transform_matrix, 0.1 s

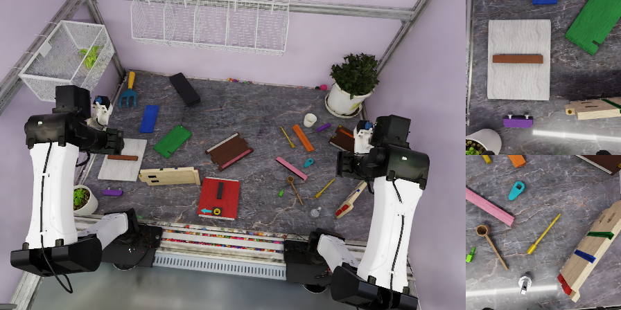R 193 -342 269, 43 -8 -90, -6 -100 6, 61. L 194 344 269, 42 8 -90, 5 -100 -7, 61. Camera -160 -30 888, 50 3 -87, 10 -100 2
right matrix: 0.902 -0.056 0.428 0.193 -0.023 -0.996 -0.082 -0.342 0.431 0.064 -0.900 0.269; gripper: 0.061
left matrix: 0.906 0.050 0.420 0.194 0.017 -0.996 0.083 0.344 0.423 -0.068 -0.904 0.269; gripper: 0.061

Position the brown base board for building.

right matrix: 0.929 -0.052 0.366 0.177 -0.024 -0.996 -0.081 -0.341 0.369 0.067 -0.927 0.256; gripper: 0.060
left matrix: 0.924 0.041 0.381 0.177 0.014 -0.997 0.074 0.341 0.383 -0.063 -0.922 0.258; gripper: 0.060
